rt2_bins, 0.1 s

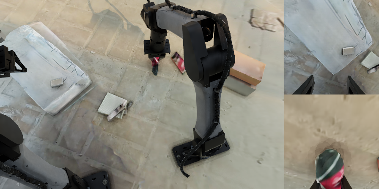R 401 -186 21, -3 0 -100, -26 -97 1, 25. L 379 290 199, 13 -20 -97, -11 -98 19, 55. Camera -2 15 697, 36 -13 -92, -31 -95 2

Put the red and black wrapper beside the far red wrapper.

0 128 128 128 128 128 128 118 128 128 128 128 128 128 104
